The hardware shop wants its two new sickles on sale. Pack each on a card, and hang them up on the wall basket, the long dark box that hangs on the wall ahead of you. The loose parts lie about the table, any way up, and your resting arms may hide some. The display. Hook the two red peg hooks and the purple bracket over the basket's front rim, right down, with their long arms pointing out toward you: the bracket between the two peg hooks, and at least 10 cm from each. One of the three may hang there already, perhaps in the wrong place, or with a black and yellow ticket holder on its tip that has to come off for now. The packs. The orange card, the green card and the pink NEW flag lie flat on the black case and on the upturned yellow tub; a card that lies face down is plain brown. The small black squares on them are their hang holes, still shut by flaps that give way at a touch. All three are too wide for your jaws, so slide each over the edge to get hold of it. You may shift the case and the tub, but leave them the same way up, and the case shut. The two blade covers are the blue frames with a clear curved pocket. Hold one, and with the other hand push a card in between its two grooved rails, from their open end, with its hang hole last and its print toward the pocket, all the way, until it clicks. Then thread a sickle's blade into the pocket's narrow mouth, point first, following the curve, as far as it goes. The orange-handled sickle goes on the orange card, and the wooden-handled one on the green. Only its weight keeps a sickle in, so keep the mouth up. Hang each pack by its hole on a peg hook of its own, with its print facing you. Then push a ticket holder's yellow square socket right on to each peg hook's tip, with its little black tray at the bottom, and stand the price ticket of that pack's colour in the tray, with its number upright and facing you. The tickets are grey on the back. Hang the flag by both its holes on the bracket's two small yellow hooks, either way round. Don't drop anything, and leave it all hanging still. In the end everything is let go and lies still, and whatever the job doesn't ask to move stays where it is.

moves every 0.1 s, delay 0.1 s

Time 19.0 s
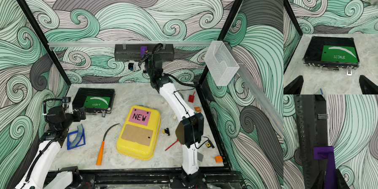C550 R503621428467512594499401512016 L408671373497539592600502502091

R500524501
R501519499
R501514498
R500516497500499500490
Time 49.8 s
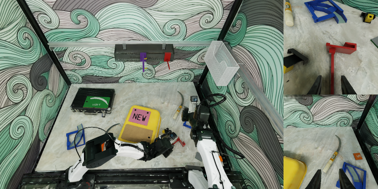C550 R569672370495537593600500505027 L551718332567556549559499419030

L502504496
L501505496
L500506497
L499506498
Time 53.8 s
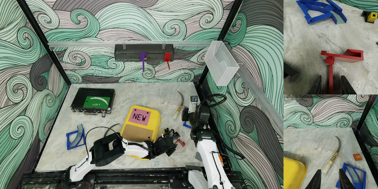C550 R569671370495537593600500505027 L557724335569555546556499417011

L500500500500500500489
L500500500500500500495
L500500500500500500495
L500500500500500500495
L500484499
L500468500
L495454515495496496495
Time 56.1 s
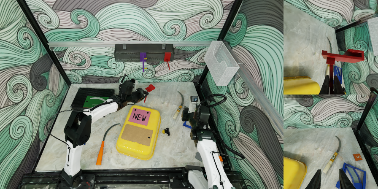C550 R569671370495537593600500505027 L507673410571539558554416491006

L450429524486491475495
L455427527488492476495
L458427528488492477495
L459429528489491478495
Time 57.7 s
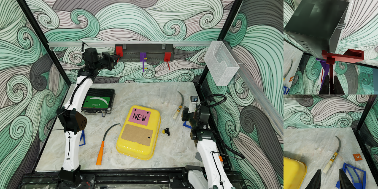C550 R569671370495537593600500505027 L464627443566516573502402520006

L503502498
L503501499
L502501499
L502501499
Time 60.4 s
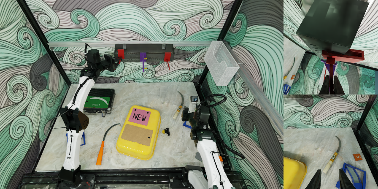C550 R569671370495537593600500505027 L466635445568520571502403526006

L494504503503497500495
L494504504504497500495
L494504504504498500495
L494505504504498500495
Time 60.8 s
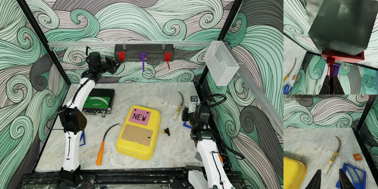C550 R569671370495537593600500505027 L466637445568518571501403524006

L495507503503498500495
L496509503503498501495
L495509503503498501495
L494505503502498501495
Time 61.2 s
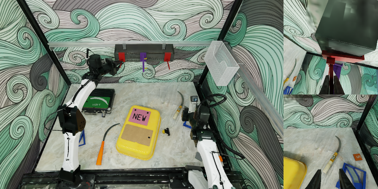C550 R569671370495537593600500505027 L466639445568516572501402521006

L496505501502498501495
L498505499
L497506498
L497506498501499501495
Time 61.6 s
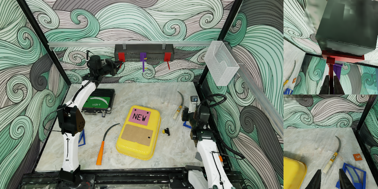C550 R569671370495537593600500505027 L466639445567514573500402518006

L497505498
L498505499
L498505500
L498505500
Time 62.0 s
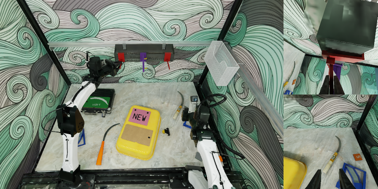C550 R569671370495537593600500505027 L466639445566512574500401516006

L498505500
L498505500
L498505500
L498505500
L499505500
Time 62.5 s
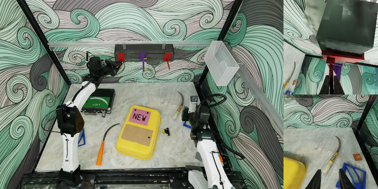C550 R569671370495537593600500505027 L466640445566512574501401516006

L499505499
L500504499
R478501513493496509500 L499501500499501501495
R456502526487492517500 L498498501500502501495
R438500534483490523493 L499498501500502501524
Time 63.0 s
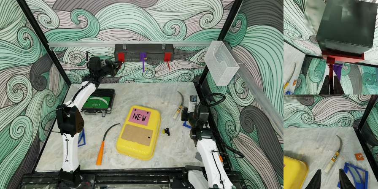C550 R563672374489541591599506509027 L465640445566512574501401515006

R434503533480491526493 L500498500500502500524
R433508523478493526492 L500498501501502500518
R431509519476495525495 L500494502
R429515513474496522494 L487492490503501499500
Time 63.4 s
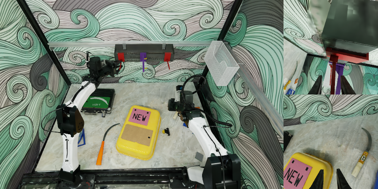C550 R541675386470555578594530515017 L466641444566515573502402518029

R429519509473497520500 L475490478503501499500
R431523503472498518494 L463495464506499508500
R432524499471499516500 L457495457509498517500
R432526494471500514500 L457502455513498526500
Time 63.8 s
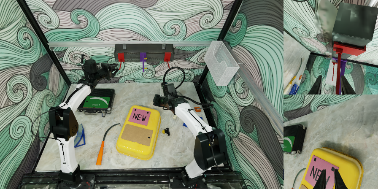C550 R517683390456567560587549509009 L456643434564520574508402519029

R432528490470500512500 L460509455514499533500
R435531484470501509500 L460519455513498537500
R437532481470502507500 L458526457512497540500
R440534475470503505490 L456530457511496541500
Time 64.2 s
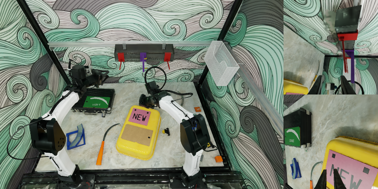C550 R495693388448576540582557497009 L445646417555531577539408508029

R441535472470503503490 L454530458511495542500
R463525477478503502500 L453529458511495543500
R484513485485503501500 L452527459512495543500
R500503490491503501500 L451526459512495543500
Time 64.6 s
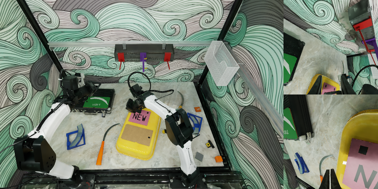C550 R478702381447582522581557485000 L433655400538542583572430503029

R504498498495503500500 L451526459511495543500
R503497499497502500500 L451524460511495543500
R503497499497501500500 L451522460511495543500
R503498500 L450522460511495543500
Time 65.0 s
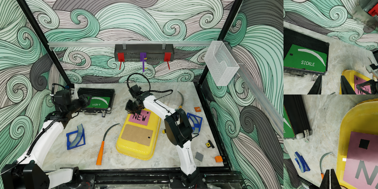C550 R479701380447582521580556481000 L420665383517545588593464500029

R502499500 L450519461511495543500
L465509478509497531500
R500503499 L480499495507498520500
R499503500 L491493507505500510500
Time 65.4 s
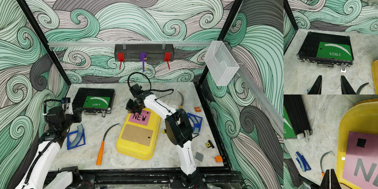C550 R480701380447582520580556480000 L409671371500541591600497502029

R499502500 L495495508504499505500
L496497507502499503500
L496498507
L497499506
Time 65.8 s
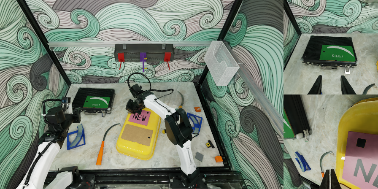C550 R480701380447583520580556480000 L408671372498540592600501501029

L498499504
L499497502
L500498501
hold
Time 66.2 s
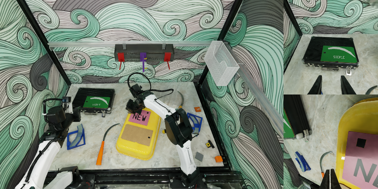C550 R480701380447583520580556480000 L408671373498539592600502502029

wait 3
R502507503
R504513506501501500500
R504517506
R506521505
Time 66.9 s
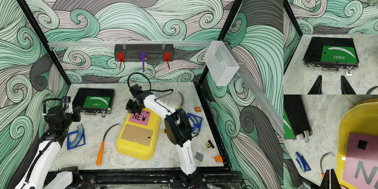C550 R479703381447582521580557480000 L408671373497539592600502502029

R506518504
R505515503
R504512502
R503512501
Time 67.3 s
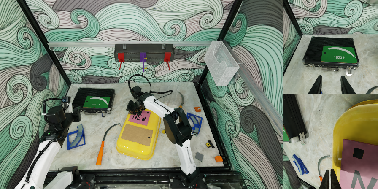C550 R480706382447582521580556480000 L408671373497539592600502502029

R504514501
R504516500
R506515499
R509512499
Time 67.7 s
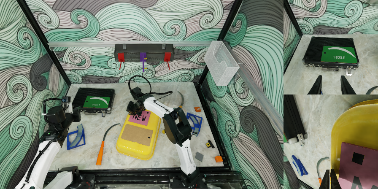C550 R480709382447582521580557480000 L408671373497539592600502502029

R511510498
R515510496
R519510494498501497500
R523510492498501496500
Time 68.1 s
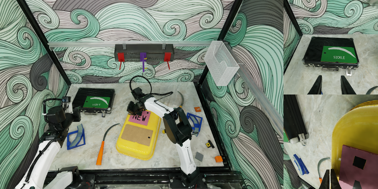C550 R479709383443579521577560481000 L408671373497539592600502502029

R527510491498501495500
R530510491498502494500
R531510490497502494500
R531510489497502493500
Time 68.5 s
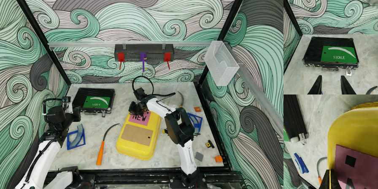C550 R483709382442578522576562482000 L408671373497539592600502502029

R531510488497502493500
R531510487497502493500
R531510487497501493500
R531510487497501493500
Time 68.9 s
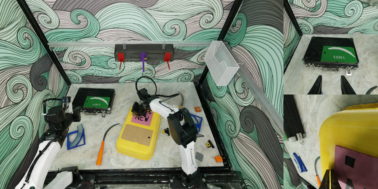C550 R487709381442578522576562482000 L408671373497539592600502502029

R531510487497501493500
R531510486497502494500
R531510486496502494500
R530510486496502493500
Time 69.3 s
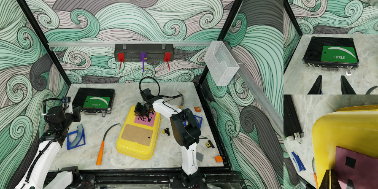C550 R492709380442578523576562482000 L408671373497539592600501502029

R529510486496501493500
R530510485496501493500
R526510486496501494500
R526510486496501494500
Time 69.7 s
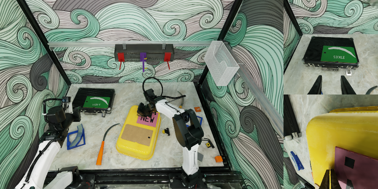C550 R496709380442578523577562482000 L408671373497539592600501502029

R524510485496501494500
R524510485496501493500
R524510485496502493500
R524510485496502493500
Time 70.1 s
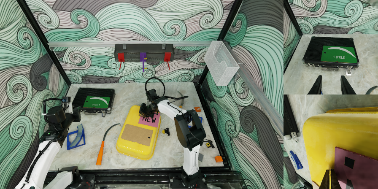C550 R499709379442578523577562483000 L408671373497539592600501502029

R526510485496502494500
R523510486496502494500
R520510487496501494500
R517510487496501494500
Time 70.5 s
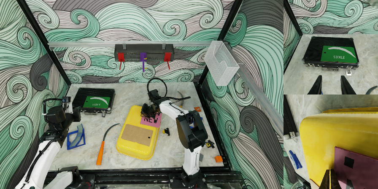C550 R501709379442578523577562483000 L408671373497539592600501502029

R516510488496501494500
R516510488495502494500
R516510488495502494500
R514510488495502494500
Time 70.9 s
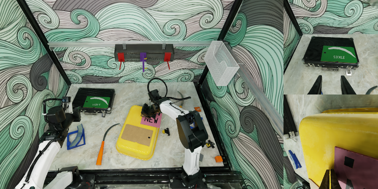C550 R502709378442578523577562483000 L408671373497539592600501502029

R511510490496501495500
R509510491496501495500
R508510491496501495500
R506509493496501496500
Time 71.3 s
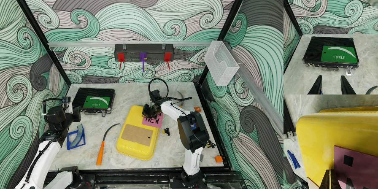C550 R504709377444579523578560482000 L408671373497539592600501502029

R506509493496501496500
R506509493496501496500
R506509493496501496500
R499507496497500498500
R492505498499500499500
R488502501
R485499504500500500500
R484492505
